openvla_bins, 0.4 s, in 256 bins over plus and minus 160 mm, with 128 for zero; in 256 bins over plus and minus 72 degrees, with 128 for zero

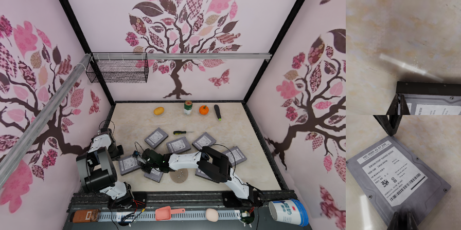R -196 294 851, -72 24 65, 31 -73 61, 12. L -341 272 866, -1 65 76, 91 -31 27, 5. Camera 880, 0 -64 -77

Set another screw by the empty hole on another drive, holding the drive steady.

128 128 128 128 128 128 34 125 128 126 127 126 130 0
